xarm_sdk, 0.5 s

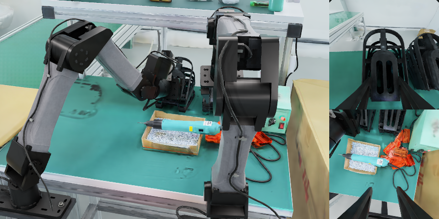R 292 -179 185, 40 6 -91, 17 -98 1, 54. L 524 -7 86, 92 -13 -38, -11 -99 7, 58. Camera -602 -235 664, 84 19 -50, 22 -98 0
right.set_servo_cartesian([292.3, -179.1, 185.1, 179.3, -23.9, 10.2])
right.set_gripper_position(503)
left.set_servo_cartesian([524.3, -7.2, 86.2, 169.8, -67.2, 3.1])
left.set_gripper_position(539)

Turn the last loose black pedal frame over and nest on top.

right.set_servo_cartesian([292.2, -179.1, 185.1, 179.3, -23.8, 10.3])
right.set_gripper_position(512)
left.set_servo_cartesian([519.2, -8.6, 76.8, 177.9, -65.0, -5.4])
left.set_gripper_position(420)
